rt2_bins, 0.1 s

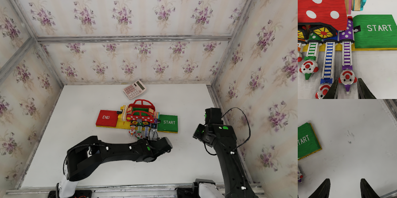R 236 -335 155, 39 -8 -92, -51 -85 -15, 50. L 273 -95 57, 74 -10 -67, -13 -99 1, 30. Camera -126 -59 878, 65 -2 -76, -2 -100 1

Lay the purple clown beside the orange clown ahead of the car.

0 128 128 128 128 128 129 120 128 128 128 128 128 128 174
